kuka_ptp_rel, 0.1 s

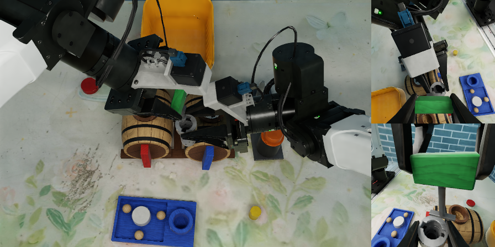R joints 25 98 52 18 -66 -33, 295 2 182, -6 98 -20, 99 8 11, 35. L joints -30 102 104 -69 37 72, 292 17 262, -4 -68 -73, -94 27 -20, 44. Camera 11 4 730, 46 0 -89, 0 -100 0

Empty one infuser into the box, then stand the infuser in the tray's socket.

R: PTP_REL {A1 0.00, A2 0.00, A3 0.00, A4 0.00, A5 0.00, A6 0.05}
R: GRIP(0.0)
L: PTP_REL {A1 0.01, A2 0.08, A3 0.13, A4 0.13, A5 0.08, A6 -0.09}
L: GRIP(0.0)
